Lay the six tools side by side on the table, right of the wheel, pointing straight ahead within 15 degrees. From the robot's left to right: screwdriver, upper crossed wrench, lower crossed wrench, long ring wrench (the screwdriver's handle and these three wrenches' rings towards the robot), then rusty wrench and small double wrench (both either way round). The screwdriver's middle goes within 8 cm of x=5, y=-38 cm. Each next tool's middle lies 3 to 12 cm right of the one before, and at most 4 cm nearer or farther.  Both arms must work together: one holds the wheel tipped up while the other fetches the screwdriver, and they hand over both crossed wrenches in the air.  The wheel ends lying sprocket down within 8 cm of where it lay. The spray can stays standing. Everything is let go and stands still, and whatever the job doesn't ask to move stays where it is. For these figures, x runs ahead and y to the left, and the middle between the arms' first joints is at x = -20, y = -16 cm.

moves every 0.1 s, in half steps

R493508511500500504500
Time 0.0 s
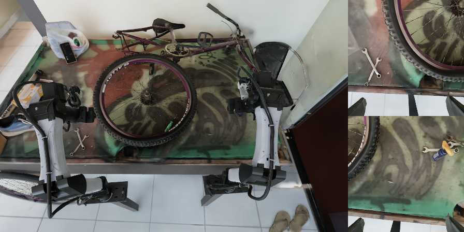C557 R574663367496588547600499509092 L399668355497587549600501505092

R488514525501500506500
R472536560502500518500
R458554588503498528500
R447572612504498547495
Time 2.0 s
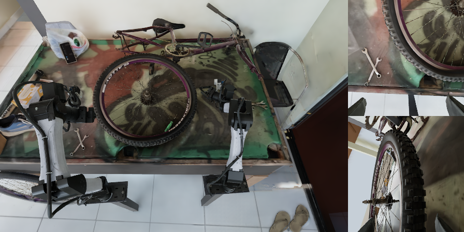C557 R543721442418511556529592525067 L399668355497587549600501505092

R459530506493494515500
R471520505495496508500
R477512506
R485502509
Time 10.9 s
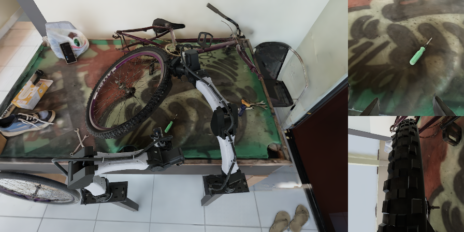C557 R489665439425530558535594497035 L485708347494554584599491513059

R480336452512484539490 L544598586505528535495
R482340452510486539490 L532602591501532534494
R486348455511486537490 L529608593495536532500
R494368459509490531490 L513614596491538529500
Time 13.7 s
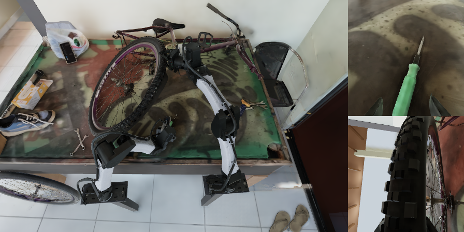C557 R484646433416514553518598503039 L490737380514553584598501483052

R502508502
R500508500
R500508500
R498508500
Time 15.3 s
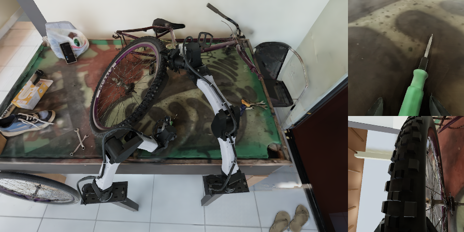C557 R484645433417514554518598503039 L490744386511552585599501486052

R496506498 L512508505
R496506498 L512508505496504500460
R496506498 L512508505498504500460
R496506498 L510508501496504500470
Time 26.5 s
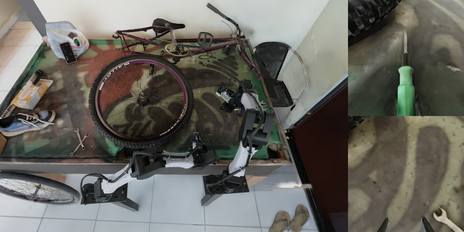C557 R574718407470588536567492574033 L533742359504551586598483505020

R570520505470462417500 L495516514506494503490
R570534505461460420500 L491518513506494505490
R569532514461456426500 L491516511504494504490
R568528520461454428500 L493508507
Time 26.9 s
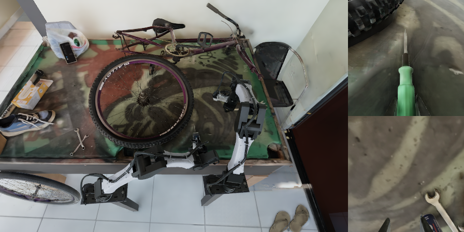C557 R582725407500600509546492589032 L533743360502548587598484507020

R566522528466454435500 L496508504
R561520532467454441500 L496508500
R555514531474460451500 L498508498
R551512533482464458500 L498508498
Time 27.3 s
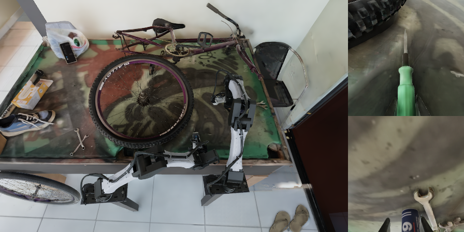C557 R590732412526596494524499597032 L533743360501548588598484508020

R538502524491474469500 L498508498
R529494517494480477500 L498508498
R515486511497488486500 L498508498
R509484509501492492500 L498506498
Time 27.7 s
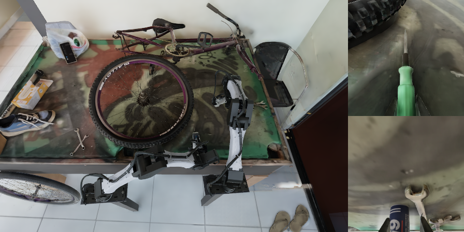C557 R594734414536593494515501599032 L533743360501548588598484508020

R503488506500494496500 L498506500
R500488502 L500506500
R500488502 L500506500
R500488502 L500506498
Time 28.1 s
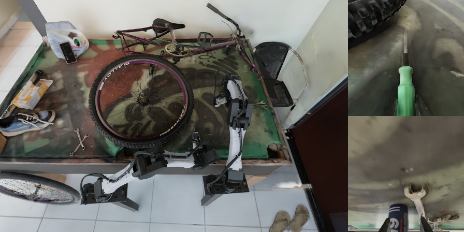C557 R594734415537593494514501599032 L533743360501548588598484508020

R500490504 L500506500
R498492502 L500506500
R498494500 L500506498
R500496500 L500506498
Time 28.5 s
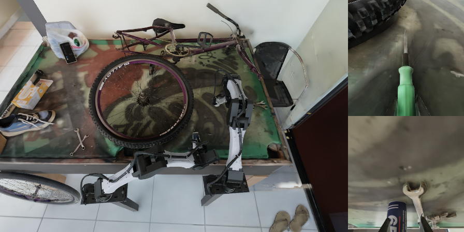C557 R594733415537593495513501599032 L533743361501548588598484508020

L500506500
L500506500
L500506498
L498506498
R511504507502500498500 L500502500498500502514
R523512514504500498500 L500500498498500502512
R533524517506500499500 L504484500500500496510
R539538518 L502470500503500494500
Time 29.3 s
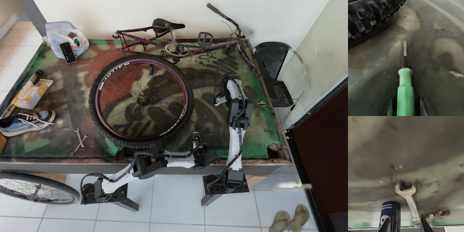C557 R595733418538592499511497599032 L533743361501548588598484508031

R538546506 L506436505505500488500
R537552493496502502500 L507404507507500485500
R527546492 L471384513503500486500
R521542486494500501500 L436366520501498486500
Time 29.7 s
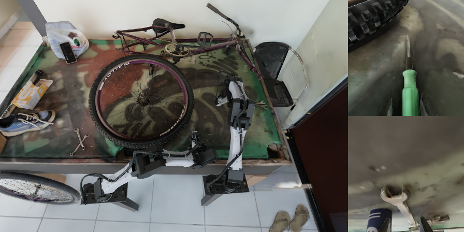C557 R599737420538592501511495599032 L529741361501551586598485509031

R516540483494500501500 L394356520497496486500
R516540483494502501500 L372358516495494486500
R514538481492504501500 L355376505489494487500
R512534481494504501500 L350392496485496491500
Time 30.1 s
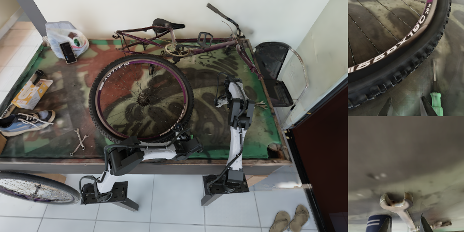C557 R599740420538592501510495599032 L506728364497558581597484516031

R512534483494504501500 L344406487483496492500
R512530481494504501500 L347412484481496492500
R512524483494504501500 L345420482479496492500
R512524483494504501500 L345426480479496492500
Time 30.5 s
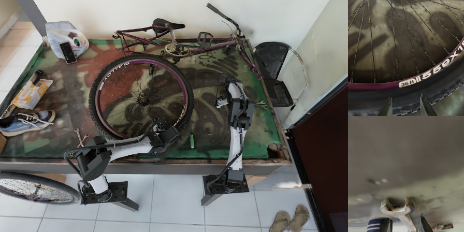C557 R599741419538592500510495599032 L477719362490571570596488525031

R511524485496504502500 L343434477479496492500
R511524485496504502500 L346442476481498492500
R511518487 L346452476480498494500
R507510493 L346458476480500494500
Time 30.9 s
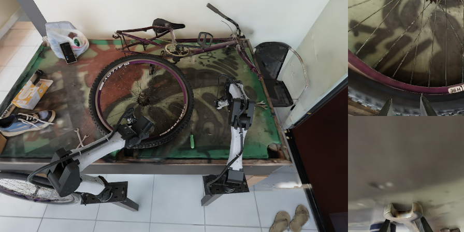C557 R600742418538592499511497599032 L448713358486582556592491537031

R502510496498502502468 L350466476482502496500
R500510496498500502468 L354472476484504497500
R498510496498500502485 L357482479486508497500
R496510496498500502487 L357490481486510499500
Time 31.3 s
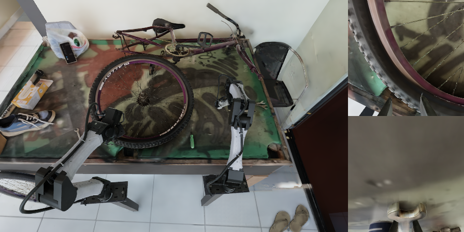C557 R601742418539592499511497599014 L419711356483589542587493548031

R498510496498500502487 L361498485488512499500
R498510496498500502487 L364504489488514501500
R498510496 L364514497490516501500
R498510496 L363520507492516501500
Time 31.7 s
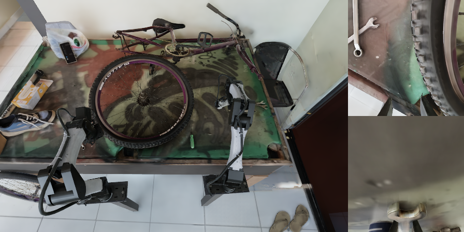C557 R601742418539592499511497599014 L393717352485595528583497555031

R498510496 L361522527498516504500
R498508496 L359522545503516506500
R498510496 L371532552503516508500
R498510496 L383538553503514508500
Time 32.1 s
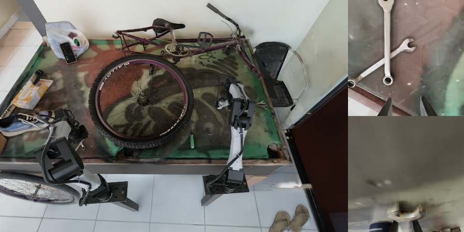C557 R601742418539592499511497599014 L370728355489597521583497556031

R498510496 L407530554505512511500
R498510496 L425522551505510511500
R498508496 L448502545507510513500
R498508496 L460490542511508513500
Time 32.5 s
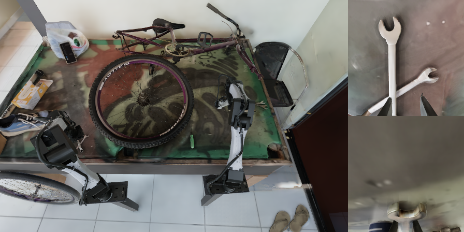C557 R601742418539592499511497599014 L360738359490598518583498555031

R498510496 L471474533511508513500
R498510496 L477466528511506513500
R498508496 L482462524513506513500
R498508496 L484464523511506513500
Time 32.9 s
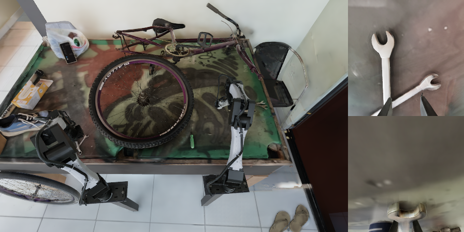C557 R601742418539592499511497599014 L359739360490598518584498554031

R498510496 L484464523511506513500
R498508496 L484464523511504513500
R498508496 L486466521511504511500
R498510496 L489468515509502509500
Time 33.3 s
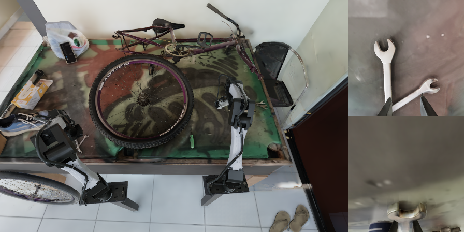C557 R601742418539592499511497599014 L358738362488597521585499553031

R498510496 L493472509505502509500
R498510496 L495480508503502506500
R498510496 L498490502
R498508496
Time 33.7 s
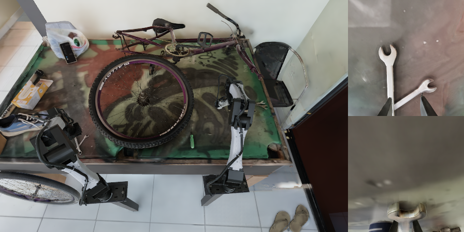C557 R601742418539592499511497599014 L357735363486596524585499552031

R498508496
R498510496
R494506499 L497500490
R490502501500500502490 L494498483
R479490510502500500490 L487506469
R466480517506500501490 L479516450
R453462530510502499490 L484534456
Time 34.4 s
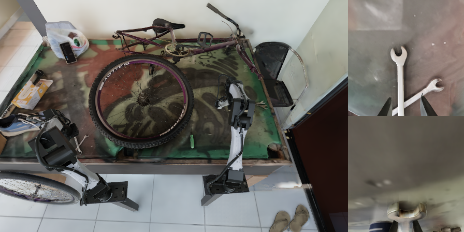C557 R600742418539592498512497599014 L353733361483595526585501553031

R440446541514502497490 L501550470495502493500
R416430560524500500490 L511558487495504493500
R405416569534500503490 L513568487493502491500
R394408564545496510490 L518572484489502487500
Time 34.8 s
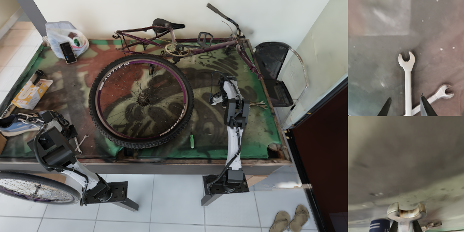C557 R589738424537593504512491599013 L350735361480594528585502552031

R385404553555492517490 L520576480487500485500
R374384516558494525490 L522570480489500487500
R364354489559498534490 L522566480491500487500
R382356451545518536490 L527564474489500487500
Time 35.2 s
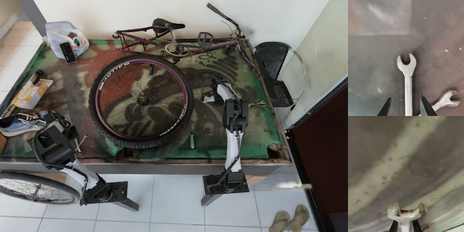C557 R572732423525593526512471595013 L350739362480594528586502552031

R401378422529536537490 L529562471489500487500
R436418410509558533490 L529556473489500487500
R461444406495572528490 L527552474489500487500
R479458420488582521490 L522546478491500487500
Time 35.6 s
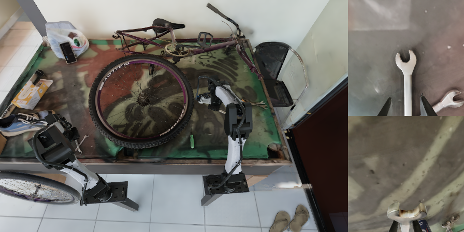C557 R564726406519597514540479589013 L351741361481594528586502552031

R488462431487588515490 L522546478491500487500
R493466447487590509490 L522546478491500487500
R499472464487592505490 L522546478491500487500
R505494466484592502490 L520538482491500489500
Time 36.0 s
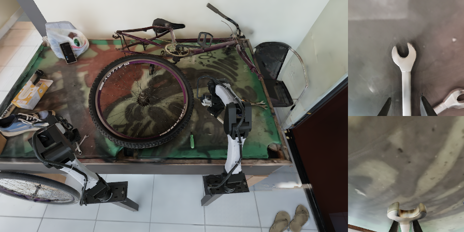C557 R564725392518598488575495566013 L352744359483595525586501552031

R515508465480592498490 L511522489497500494500
R521514470482588496490 L507512495498500496469
R522516478484582495490 L507512495498500496469
R519524486490570495490 L509512493496500496490
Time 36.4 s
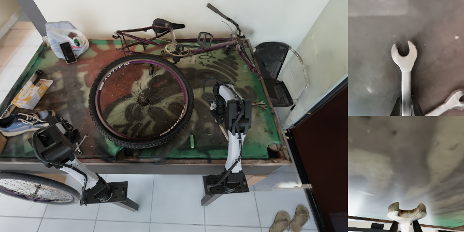C557 R570732384510593464596501529013 L352745359484595525586501552010

R517532490492560495490 L509512493496500496490
R508536499498540496490 L509512493496500496490
R500544500500524498490 L509512495
R494532503502510498490 L509510495
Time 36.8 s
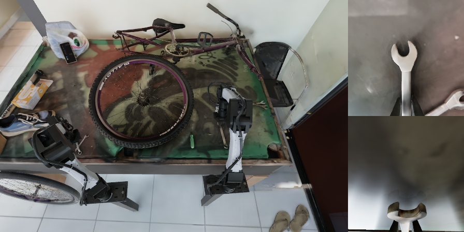C557 R572741383504591460600499509013 L352745359484595525586501552010

R492516503 L509510495
R493500505 L509510495
R493496505 L509510495
R494496503 L509510495
R494496503 L509510495
R494496503 L509510495
R494496503 L509510495
R494496503 L509510495
R496496504 L509510495
R494496503504500500514 L506498497500500498490
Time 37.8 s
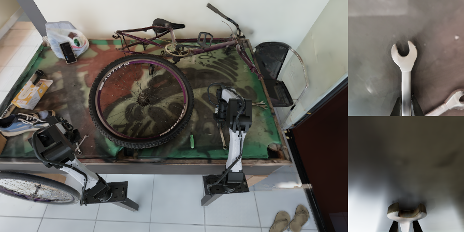C557 R572742382504591459600499508014 L352745359484595525586501552010

R494494503504500500512 L502484500504500500490
R495480508508500499509 L506446505510500501490
R501466514512500497500 L507410511514502501490
R488436519520502502500 L539366512523502494490
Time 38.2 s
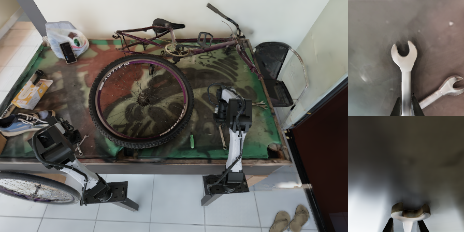C557 R571742382502591460600501506024 L357742356490597523586497551010

R476406524525506508500 L556330523533500491490
R438386518536518527500 L583318538544500484490
R401378509540528544500 L602324548550498479490
R376388498543534560500 L628346552551500471490
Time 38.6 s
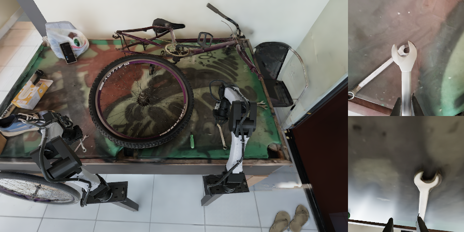C557 R565731383487595473599513497024 L372723356503594535585480549010

R362400493542538570500 L640362549552500463490
R355406484537534578507 L655384545548504454490
R353404482534532584507 L665404536541506448490
R357402483532526587506 L672422534537512443490
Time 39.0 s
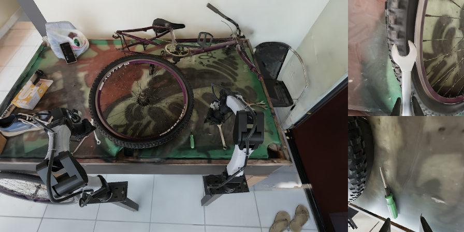C557 R546723381451587500586549487031 L396710363524582552579452538010

R362400477530522589500 L671426538536514441490
R370400472522516586500 L672432532532518437490
R379402465514510582500 L672436528526520434490
R391408462507506575500 L667444522518522433490
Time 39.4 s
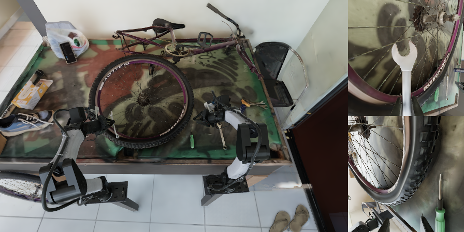C557 R529714381422559522559581494033 L423705371551561560566427518010

R404416457500502568500 L663448515510524435490
R416424454492500560505 L654456510504524436490
R424432455489498553505 L646466508496526437490
R430438455486498547500 L634478503487524443490
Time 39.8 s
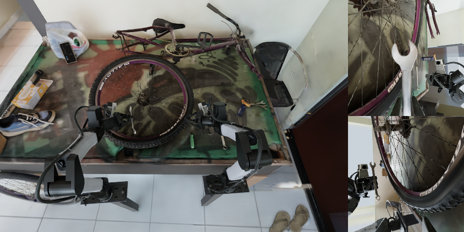C557 R516706377409530527532595501037 L448701375575536556543410501010

R434446456484498543500 L629482500483524446490
R436450458484498539500 L627480500483522450490
R435458460483498537500 L625482500482520454490
R443474469479502528500 L621486499480518458490
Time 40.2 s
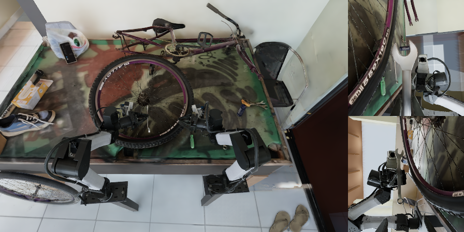C557 R506699370403509524511599504037 L469701377589517543520402496010

R448482475480506522500 L616486501479514462490
R459480486486508517500 L602484504483508470490
R468480495493508513500 L591474511488502475490
R482484502495508508500 L564458522498496480490
